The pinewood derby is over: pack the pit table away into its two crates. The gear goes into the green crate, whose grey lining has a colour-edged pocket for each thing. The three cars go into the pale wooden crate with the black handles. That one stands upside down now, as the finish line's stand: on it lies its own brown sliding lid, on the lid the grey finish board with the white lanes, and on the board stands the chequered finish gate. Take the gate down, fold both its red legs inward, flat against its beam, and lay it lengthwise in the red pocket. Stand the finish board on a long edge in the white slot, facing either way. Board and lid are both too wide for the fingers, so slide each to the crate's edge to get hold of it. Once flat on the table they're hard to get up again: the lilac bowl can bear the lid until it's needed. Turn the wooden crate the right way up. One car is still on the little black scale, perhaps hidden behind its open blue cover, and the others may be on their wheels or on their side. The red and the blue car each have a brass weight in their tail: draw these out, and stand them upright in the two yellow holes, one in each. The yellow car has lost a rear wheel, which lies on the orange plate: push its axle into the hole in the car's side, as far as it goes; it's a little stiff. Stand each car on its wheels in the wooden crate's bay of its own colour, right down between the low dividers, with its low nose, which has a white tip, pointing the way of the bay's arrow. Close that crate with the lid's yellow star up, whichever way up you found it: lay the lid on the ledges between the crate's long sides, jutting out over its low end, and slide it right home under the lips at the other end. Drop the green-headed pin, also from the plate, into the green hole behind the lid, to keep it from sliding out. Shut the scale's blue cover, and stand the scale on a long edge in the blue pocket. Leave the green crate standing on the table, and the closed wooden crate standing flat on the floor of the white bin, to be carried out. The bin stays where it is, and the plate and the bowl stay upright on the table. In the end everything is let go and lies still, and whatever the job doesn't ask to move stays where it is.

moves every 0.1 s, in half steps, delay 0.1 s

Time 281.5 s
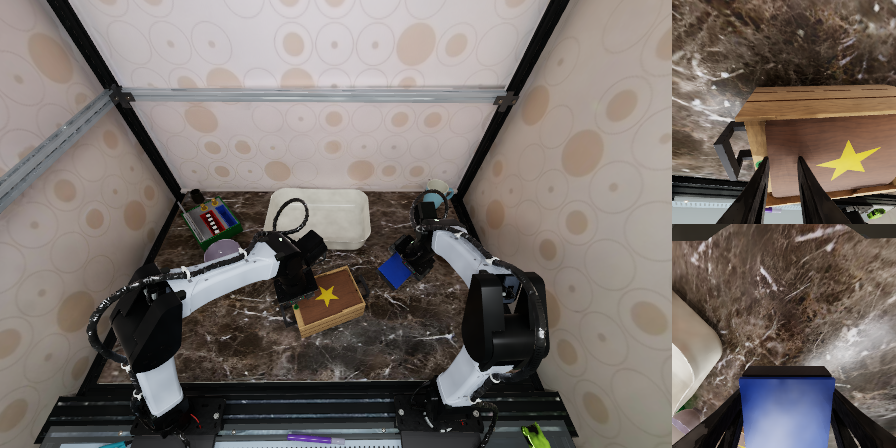C550 R547677359484596525568529433076 L476680330508600503593491537029

R430426540528480518490 L520504510502500494500
R438432536526482518490 L520504510502500494500
R445436534525484515490 L518504509502500494500
R444434536525484515490 L515504506502500494500
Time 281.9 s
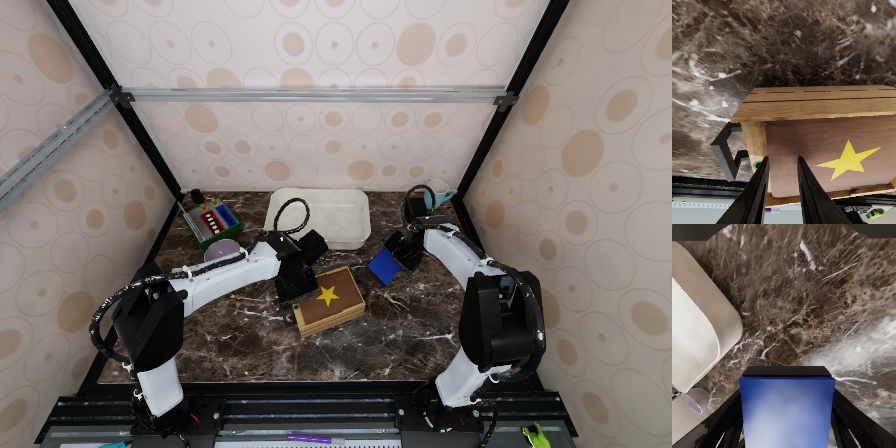C550 R539674361477593527571535439076 L477680330508600503593491537029

R446434537525486515490 L514504508502500494500
R453438534523486515490 L514504508502500494500
R460442532523488515490 L515504506502500494500
R462444531521490512490 L515504506502500494500
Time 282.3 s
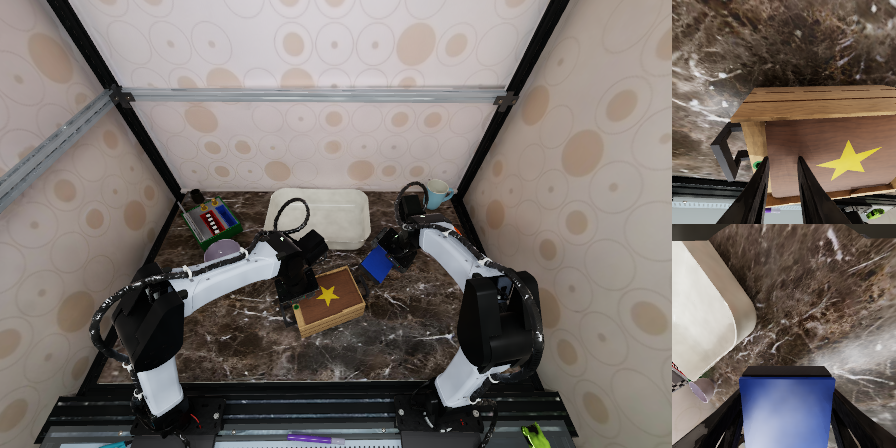C550 R534672362473592528573539443076 L477680330508600503593491537029

R462446531521490512490 L515504506502500494500
R460444532521488512490 L514504508502500494500
R462444533521490512490 L514504508502500494500
R468446532520490512490 L514504508502500494500
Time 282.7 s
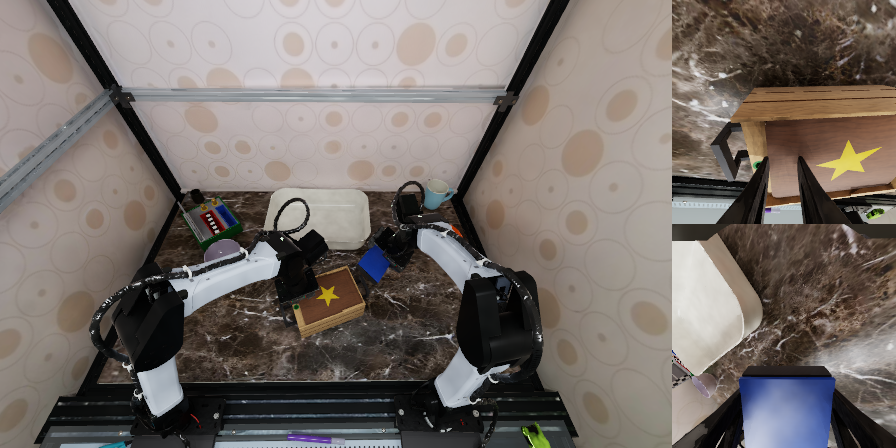C550 R531670363470591529573541446076 L477680330508600503593491537029

R473452530518492511490 L515504506502500494500
R477454529518494509490 L514504508502500494500
R480458527516494509490 L515504506502500494500
R480458526516494509490 L515504506502500494500
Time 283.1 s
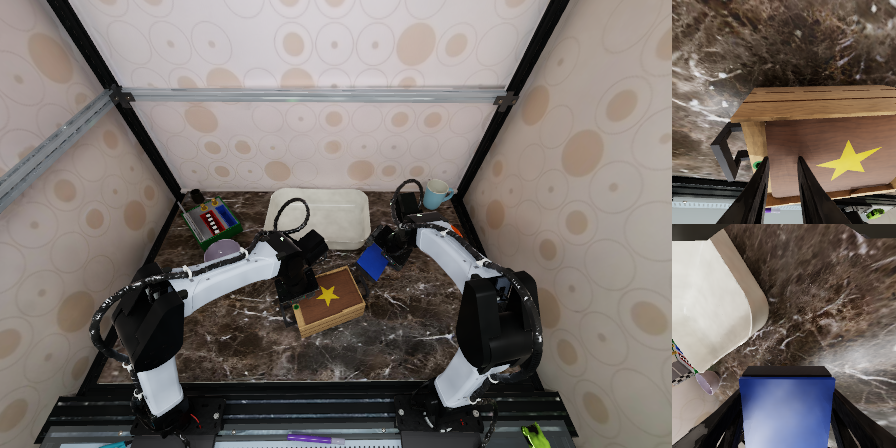C550 R531670363469590530573542447076 L477680330508600503593491537029

R480458526516494509490 L515504506502500494500
R481462524514494508490 L514504508502500494500
R487472517511496505490 L515504506502500494500
R491482508507498504490 L514504508502500494500
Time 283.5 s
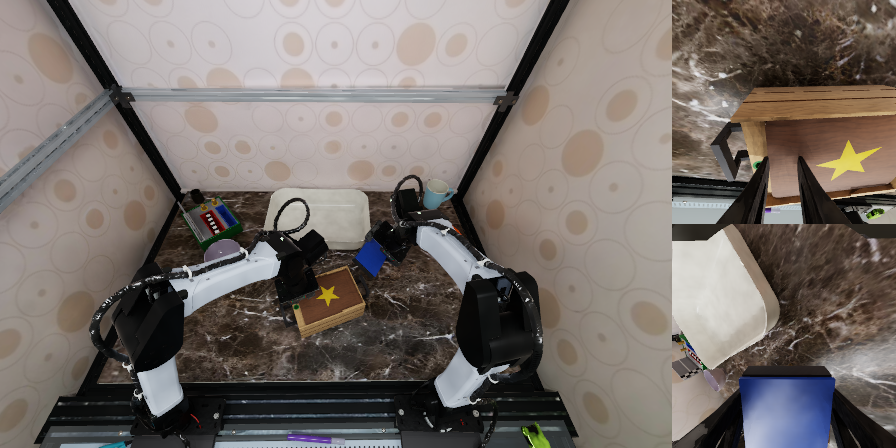C550 R529666366466588533573547450076 L477680330508600503593491537029

R498492501 L514504508502500494500
R500494500 L515504506502500494500
R501494498 L514504508502500494500
R502496499 L514504508502500494500
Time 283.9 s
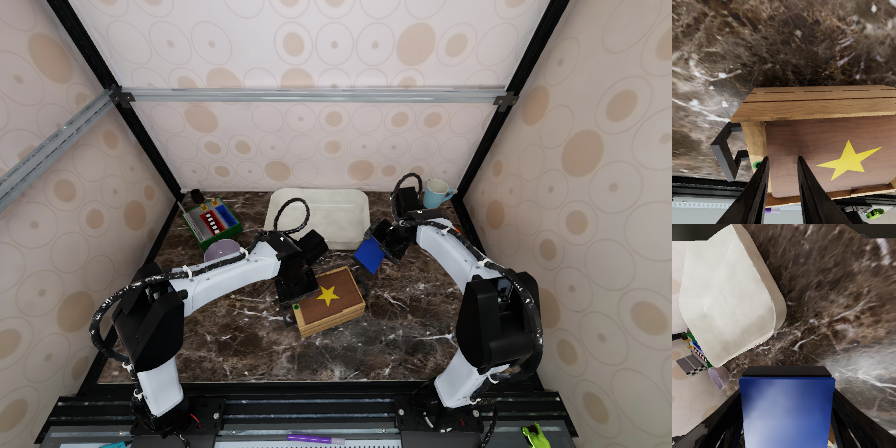C550 R528665367465587535573549452076 L477680330508600503593491537029

R503496497 L515502506502500494500
R503496497 L515504506502500494500
L515504506502500494500
R502504499 L514504508502500494500
R502506499 L514504508502500494500
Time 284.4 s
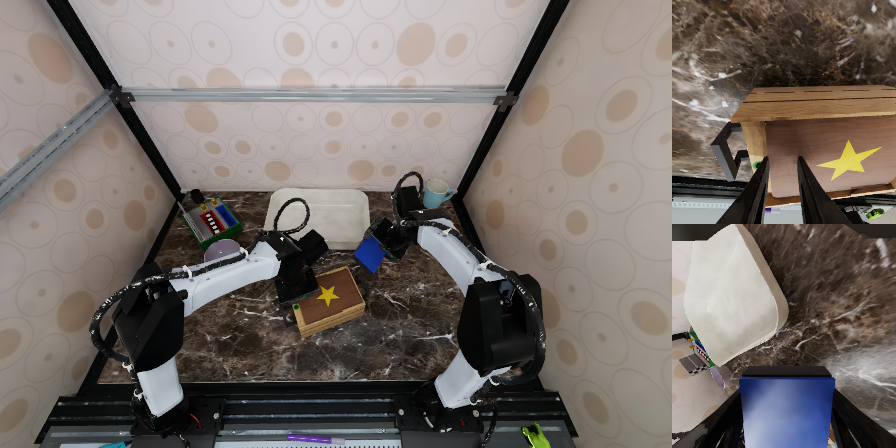C550 R528664367465586536573550453076 L477680330508600503593491537029

R502508499 L514504508502500494500
R502506499 L515504506502500494500
R501506498 L515504506502500494500
R501506498 L514504508502500494500
R501506498 L514504508502500494500
R501506498 L515504506502500494500
R501506498 L514504508502500494500
R502506499 L514502508502500494500
R501504498 L515504506502500494500
L515504506502500494500
L514504508502500494500
L518502509502500494500
L522500510
L526498512
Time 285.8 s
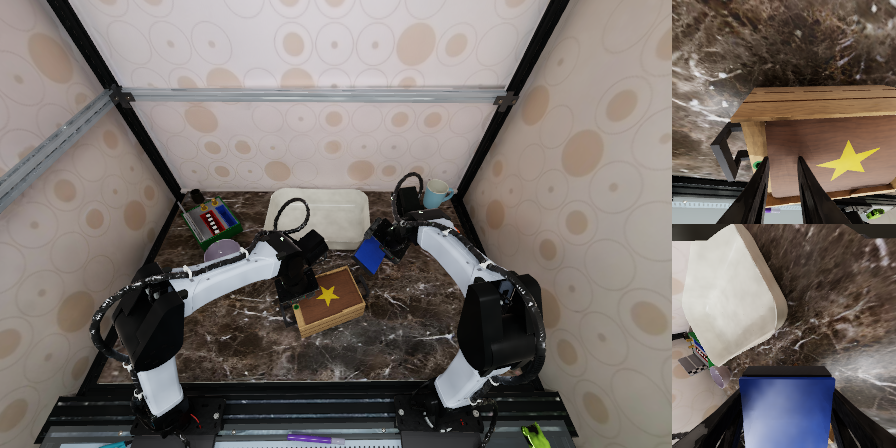C550 R528664366465587535573549452076 L477680330508600503593492537029

L527498514
L527498514504502493500
L526498512504502493500
L524498511504502493500
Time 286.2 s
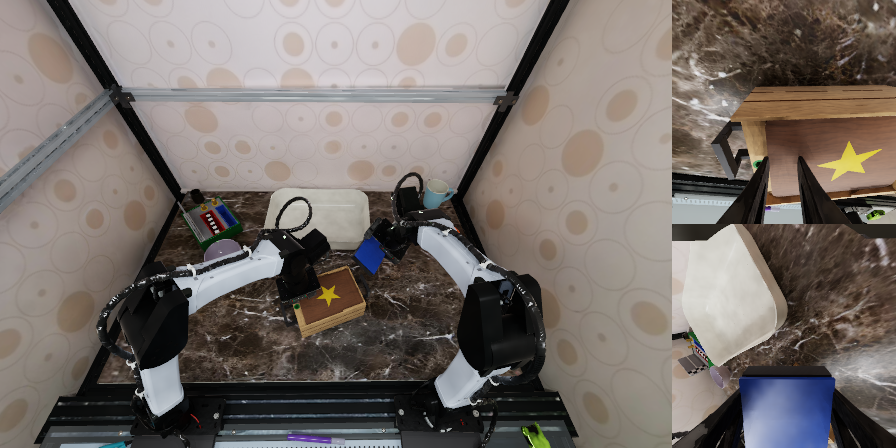C550 R528664366465587535573549452076 L477680330507600502593493537029

L524498511504502493500
L507486506505502491500
L487474501505500491500
L495448505509504484517
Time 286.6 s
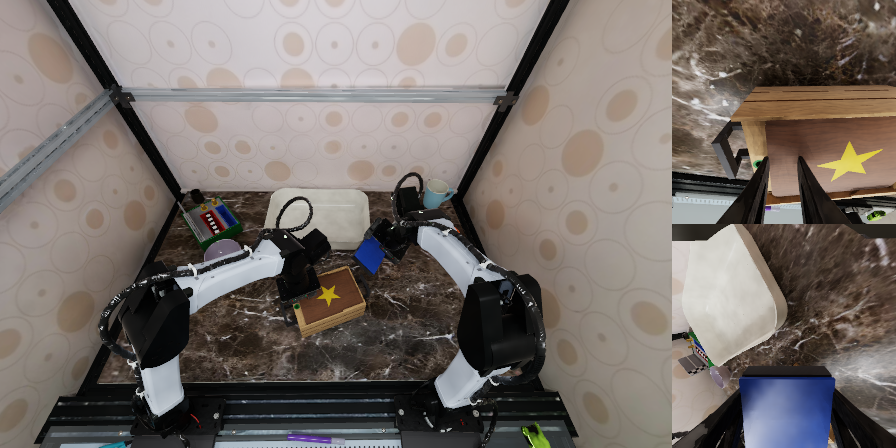C550 R528664366465587535573549452076 L477680330506600502593494537029

L502422509510506478517
L519416520518510468509
L529418531524514461500
L537426538528516454500
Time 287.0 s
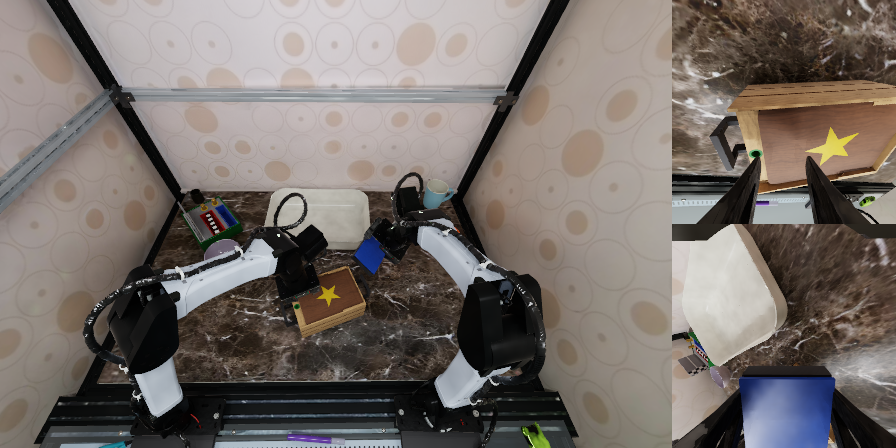C550 R528664366465587535573549452076 L479675332515599505592484535045

L543434539528518452500
L543440537528518452500
L549438541531518451500
L550432543533520449500
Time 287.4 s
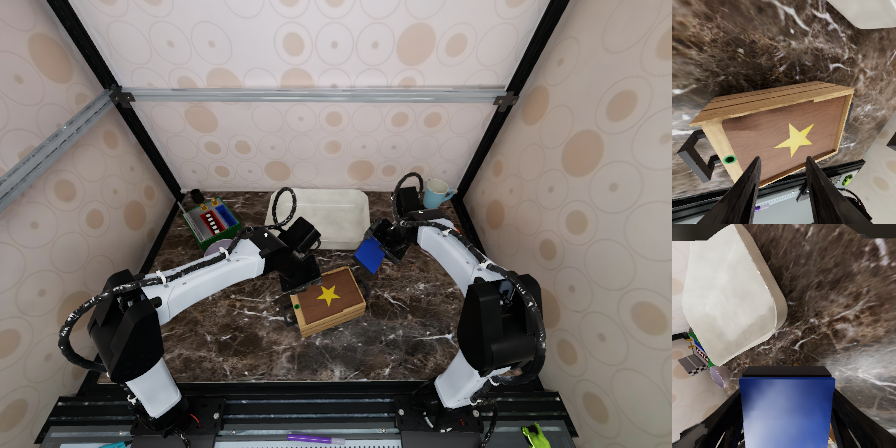C550 R528664366465587535573549452076 L485670336535593514589463526045

L551424546536520446500
L553418548539520444500
L553414546539520444500
L555410547541520445500
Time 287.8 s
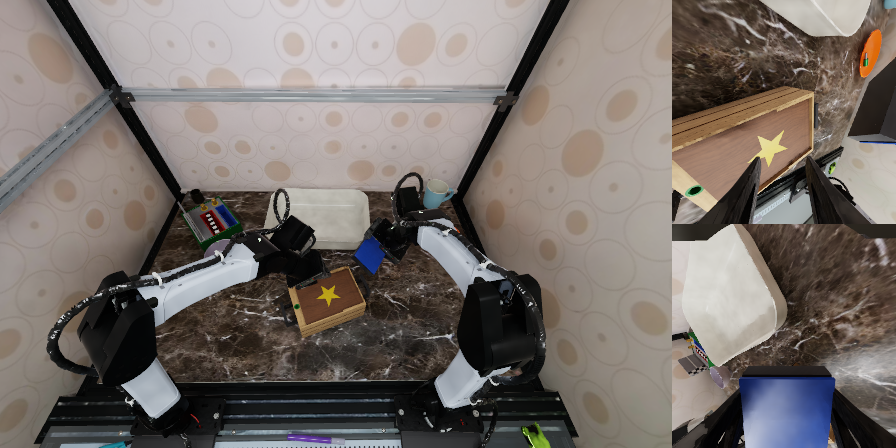C550 R528664366465587535573549452076 L493667342556580520579441514045

L555406547541520443500
L553406546541520443500
L551406546541520443500
L538418536535516456500
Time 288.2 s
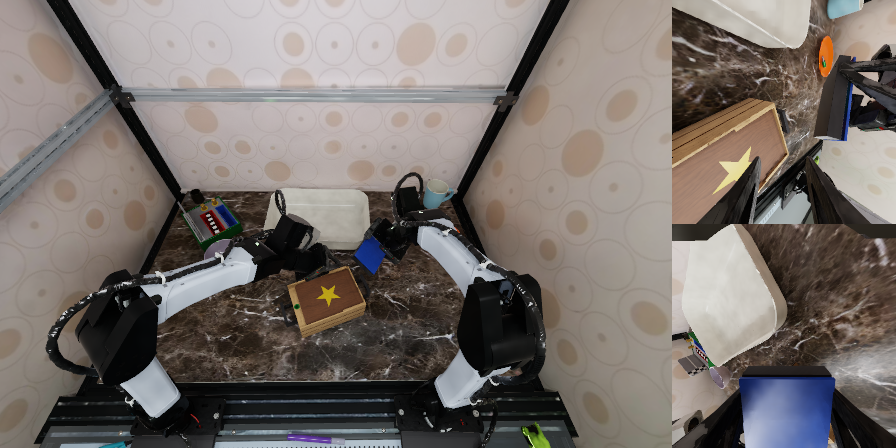C550 R528664366465587535573549452076 L500662347572565524567425503045

L537440529528512466500
L537460523521510477500
L536470521518508480500
L532470519515506484500
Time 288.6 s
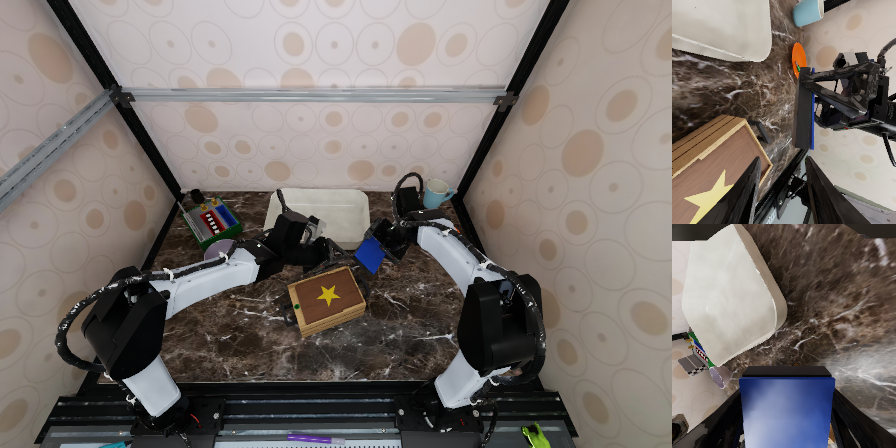C550 R528664366465587535573549452076 L505659351580553526557418494045

L530456517517504484500
L531448515518506482500
L531444515518504482500
L532444518520506483500
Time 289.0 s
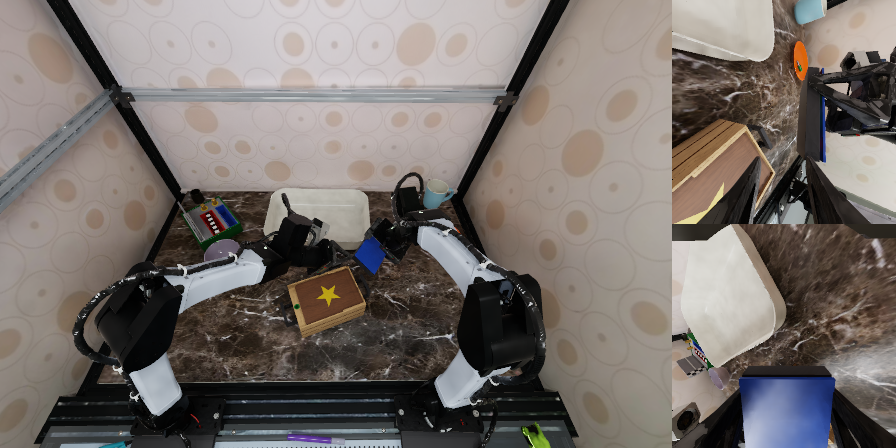C550 R529664366466587536573548452076 L507662352581553526556417494045

R494500498 L537442517520506483500
R490498497 L533442516520506483500
R487498496498496506490 L530440513520506483500
R483498495498494506490 L526438512520504483500
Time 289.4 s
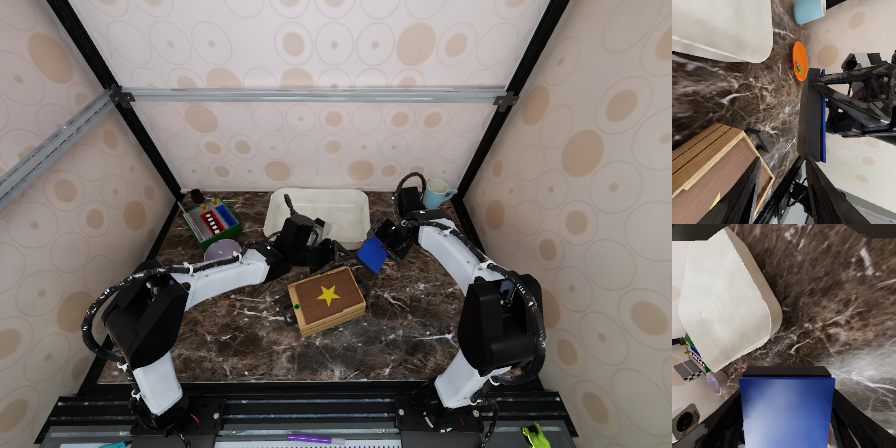C550 R530665367468588537573547450076 L508663353582552526555417494045

R483496495500494506490 L526438512520504483500
R483496495500494506490 L526438512520504483500
R483496495500494506490 L526438512520506483500
R483496495498494506490 L526438512520506483500
R483496495498494506490 L526438512520506483500
R483496495498494506490 L526436512520506483500
R483494495500494506490 L526436512520506483500
R483494495500494506490 L524436511520506483500
R483494495500494506490 L526436512520506483500
R483494495500494506490 L501438504516504486500
R483494495500494506490 L484442499513502489500
R483494495500494506490 L468444495510502493500
R485492496500494506490 L459446492508502494500
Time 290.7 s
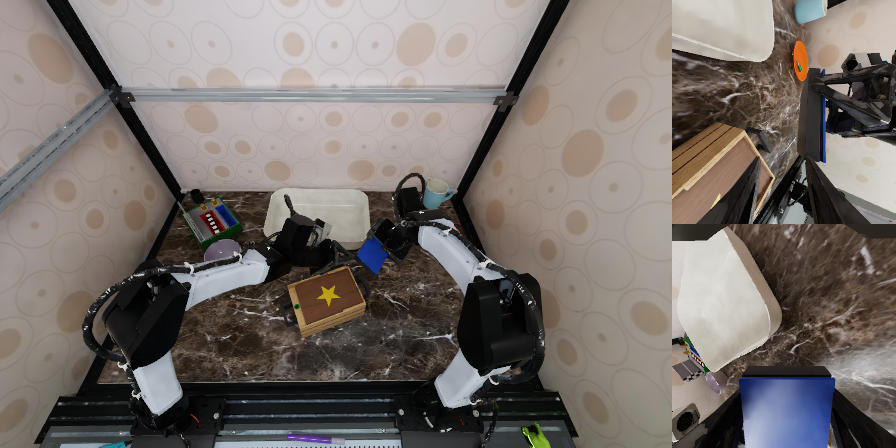C550 R530665367468588536573547451076 L508663352582552525555417494045

R492492500 L469448493508502494500
R503494503 L478452498510502493500
R513498506503504497490 L486454498512504493500
R515498506502504494490 L498450501515504492517
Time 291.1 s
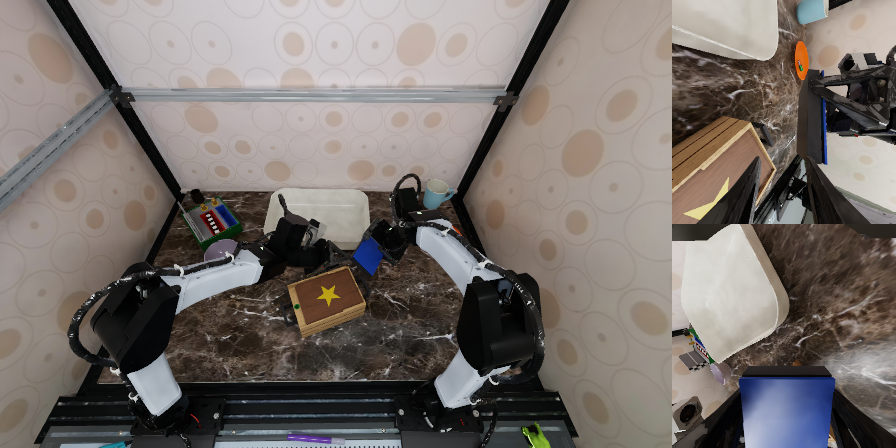C550 R526665365462586534573550453076 L505662351581553525555417496045

R513498506502504494490 L505444504517506490517
R513498506502504494490 L511440505517506490510
R511498505502504494490 L510440507519506491500
R509496505 L514436510520506489500
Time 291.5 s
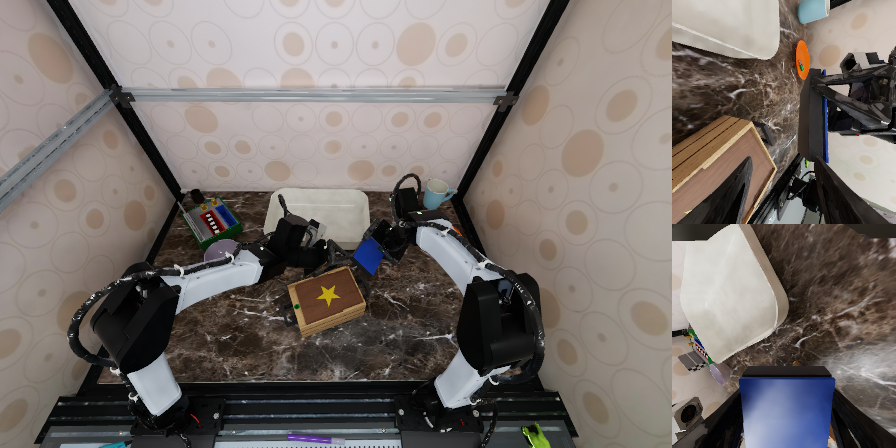C550 R527665366463587534573550453076 L505662351581553525555417496061

R505496504 L518434511520506489500
R503496503 L521434512522506490500
R501494504 L523436513522506490500
R499494504 L519444514519506491500
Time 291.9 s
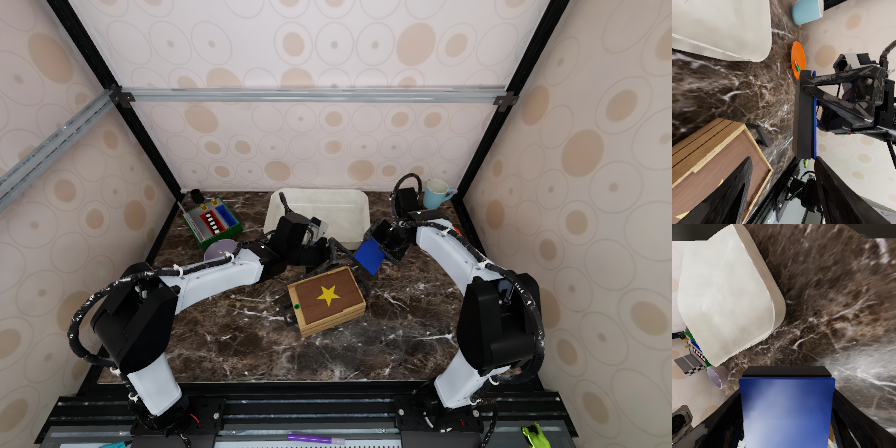C550 R528665366465587535573548452076 L506660352582551525554416494061

R499496502 L513452514517504492500
L509456513517504492500
L505456510515502492500
L505456510515502492500
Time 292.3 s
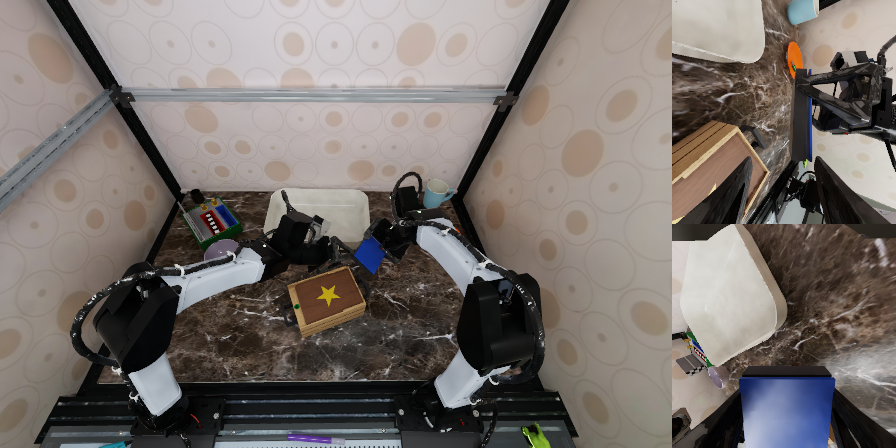C550 R528664366465587535573548452076 L507659352583550525554416492061

L505456510515502492500
L505456510515502492500
L505460510514502494500
L502466507510502495500
L501474502507502496500
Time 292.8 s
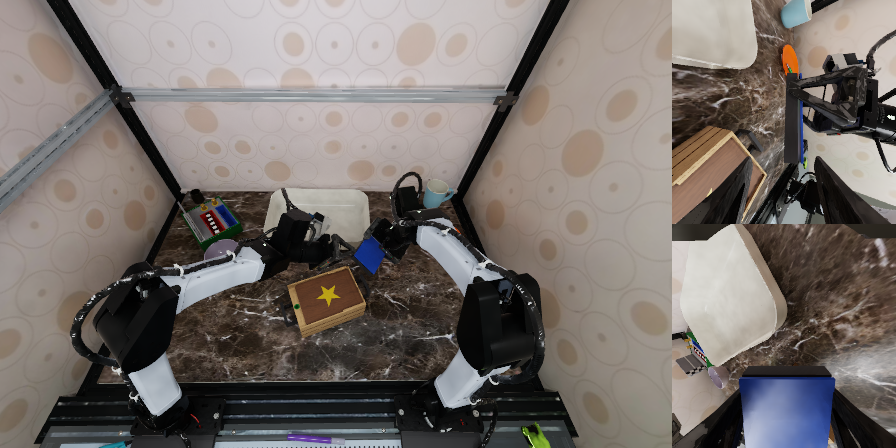C550 R528664366465587535573548452076 L508656353584548526552415488061

L498482499
L496486499
L496488499
L499494498
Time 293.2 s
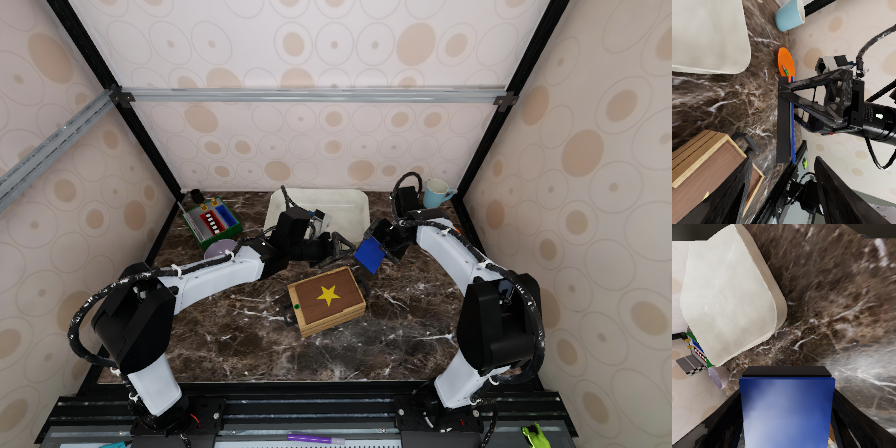C550 R528664366465587535573548452076 L509653353584546527551415485061

hold
L501504498
L500504500
L500504500
L500504500
L500504500
L500504500
L500504500
L500504500
L500504500
L500504500
L513512504498500499491
L526518510498500499491
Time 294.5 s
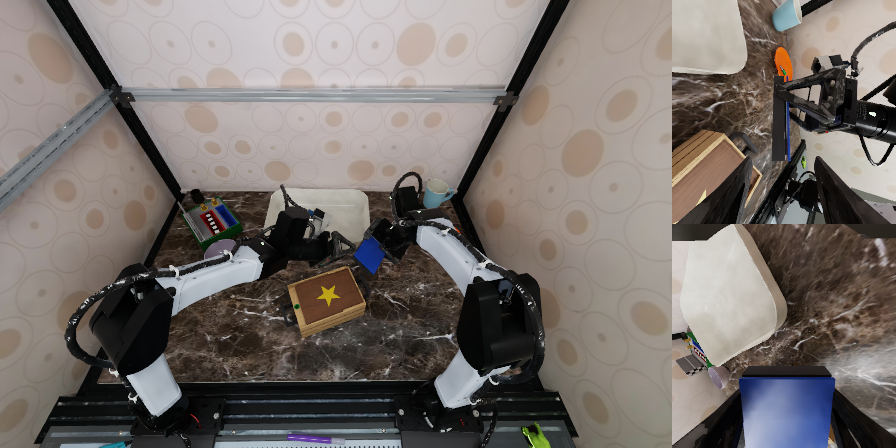C550 R528664366465587535573548452076 L509653353585546527550415485058

L535524514499498498494
L541532516
L538538511
L526530512
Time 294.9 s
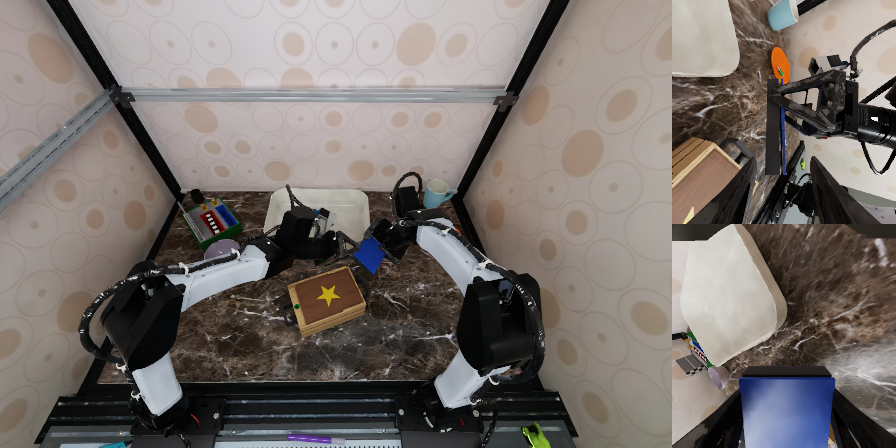C550 R528664366465587535573548452076 L513654354586544526549414484053

L519524514500496500500
L519520514
L521524514
L523528515
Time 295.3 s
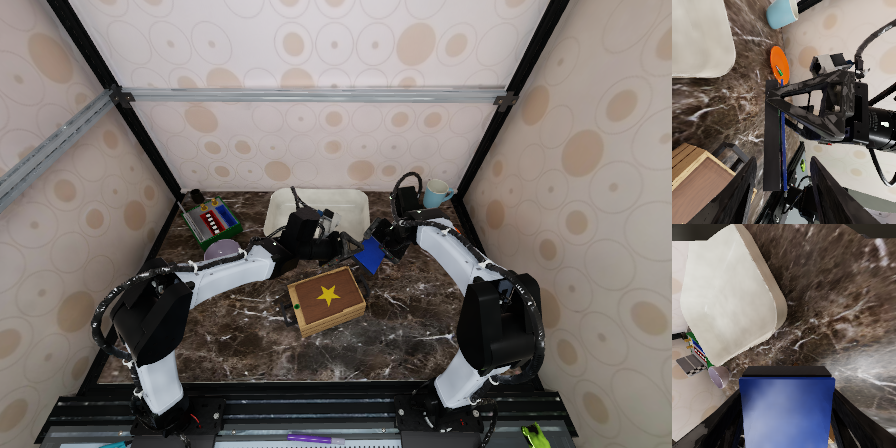C550 R528664366465587535573548452076 L515655355586543526548414483053

L523530513
L520528512
L514526508
L510524507
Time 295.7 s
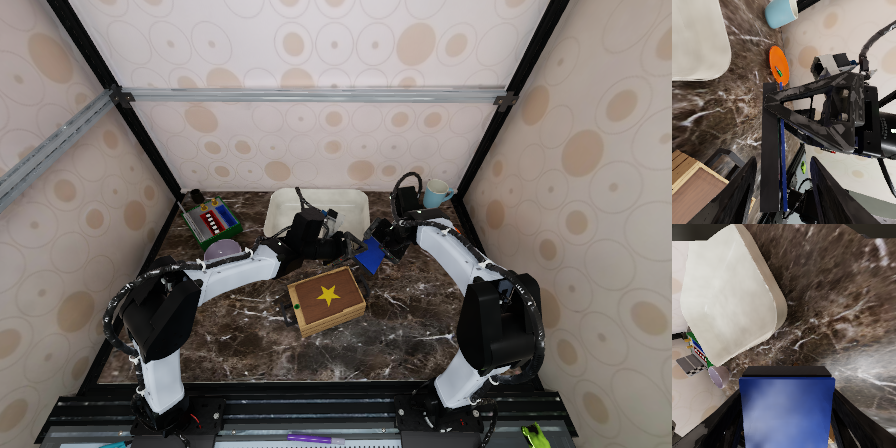C550 R528664366465587535573548452076 L518656356586543526548414483053

L508522509
L508522509
L506522508
L507524506
L505522504
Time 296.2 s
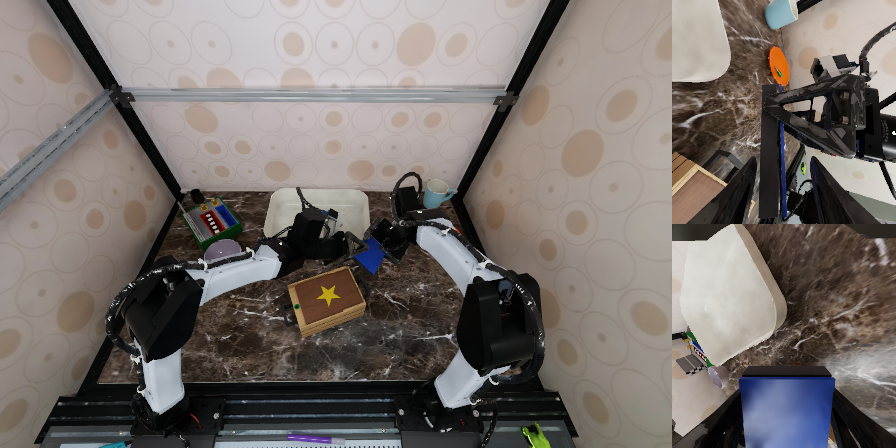C550 R528664366465587535573548452076 L518657356586543527548414483053

L503514503
L501504502
hold
hold
